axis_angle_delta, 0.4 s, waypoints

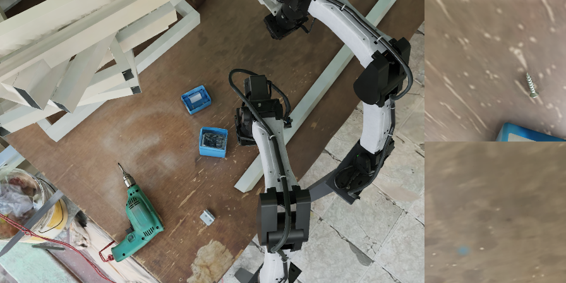R 421 -313 176, 18 -4 -98, -27 -96 -1, 18. L 327 -58 82, 20 1 -98, -74 66 -14, 27. Camera 182 244 1135, 17 -21 -96, -76 -65 0

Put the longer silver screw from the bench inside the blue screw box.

right gripper: 1.9
left position: -0.7 0.2 -5.7; rotation: 0.68 0.68 0.28 7.5; gripper: 2.6
